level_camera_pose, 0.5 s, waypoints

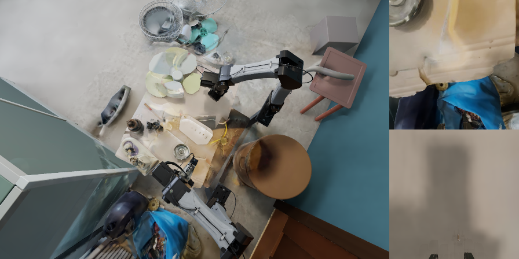R 117 934 351, -5 100 1, 66 2 75, 22. L -60 821 -92, 0 100 -1, 83 -1 -55, 16. Camera 974, 0 99 17, 100 0 0
R529733338495600501566502575022 L485705227500600499583499445016

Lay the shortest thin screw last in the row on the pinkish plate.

R532743338506600499565497576022
